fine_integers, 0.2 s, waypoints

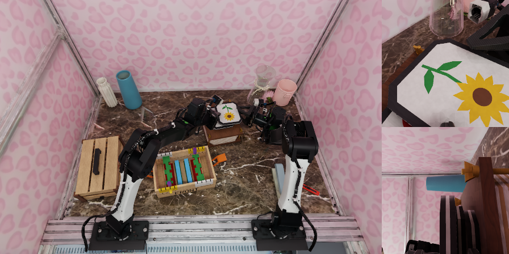R 508 -202 111, 53 85 0, 0 0 -100, 35. L 472 -98 129, 55 -71 -45, -79 -62 1, 2. Camera -136 20 940, 55 1 -83, -1 -100 -2
50778,-20153,11089,-15241,4387,-4390,3541,47221,-9792,12869,21026,-10138,12878,175

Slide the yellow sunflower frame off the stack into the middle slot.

50874,-20443,10910,-15222,4428,-4402,3640,47679,-8427,14759,20953,-10010,13308,236
